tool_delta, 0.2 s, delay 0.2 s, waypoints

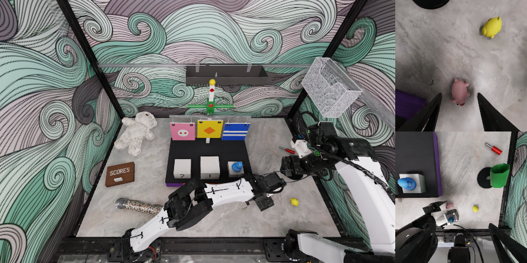R 371 569 289, 0 97 25, 100 0 0, 96. L 301 762 252, 47 87 16, 34 -1 -94, 62. Camera 792, 0 76 65, 100 0 0

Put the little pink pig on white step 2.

R500500500500500499501 L500500518502500498501
